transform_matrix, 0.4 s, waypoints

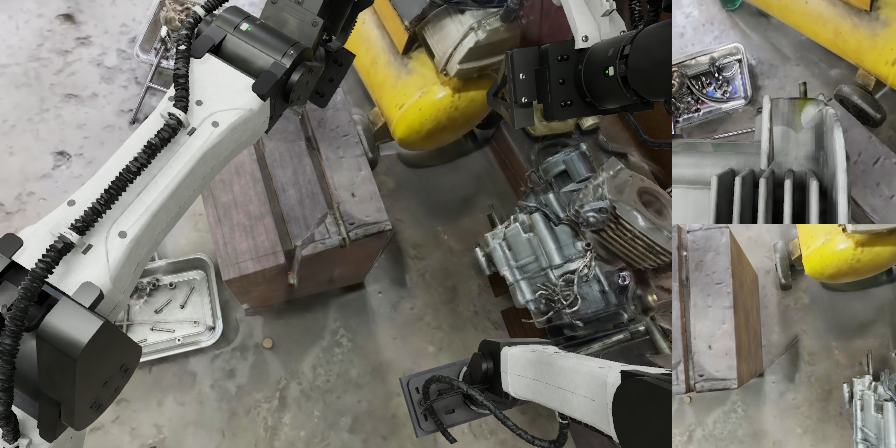R 279 -313 627, 46 1 -89, -1 -100 -2, 94. L 434 -112 533, 62 -31 -72, -63 -75 -22, 55. Camera 50 20 1025, 31 -21 -93, -26 -96 13
right matrix: 0.886 -0.006 0.464 0.279 -0.014 -1.000 0.014 -0.313 0.464 -0.019 -0.886 0.627; gripper: 0.094
left matrix: 0.477 -0.625 0.617 0.434 -0.586 -0.750 -0.306 -0.112 0.654 -0.216 -0.725 0.533; gripper: 0.055

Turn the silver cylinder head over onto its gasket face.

right matrix: 0.885 -0.006 0.465 0.279 -0.014 -1.000 0.014 -0.313 0.465 -0.019 -0.885 0.627
left matrix: 0.314 -0.504 0.805 0.437 -0.787 -0.612 -0.076 -0.105 0.531 -0.609 -0.589 0.516; gripper: 0.018
